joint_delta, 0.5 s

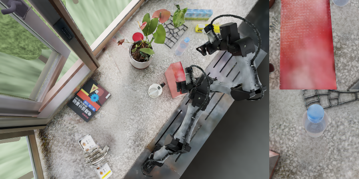R joints -26 67 90 -82 -6 -10, 226 -401 313, 51 -14 -85, -26 -97 0, 92. L joints -76 122 131 -67 -20 -32, 181 -177 250, 45 -40 -80, -62 -78 4, 93. Camera 273 191 1168, 11 -15 -98, -78 -63 0

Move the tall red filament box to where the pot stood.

R500500500500500500501 L485541564438462469499
